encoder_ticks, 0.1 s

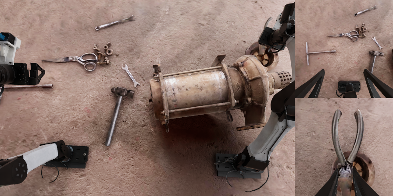R joints -10 131 120 -55 5 10, 532 -491 112, 38 -16 -91, -37 -93 1, 33. L joints 13 78 97 -84 6 12, 275 427 296, 42 -1 -91, -1 -100 0, 95. Camera 56 -3 882, 24 4 -97, 5 -100 -3
1934,3537,3413,1418,2106,2165,33,2196,2934,3148,1088,2114,2182,95

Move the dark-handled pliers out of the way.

1888,3523,3379,1423,2102,2167,0,2196,2934,3148,1088,2114,2182,95
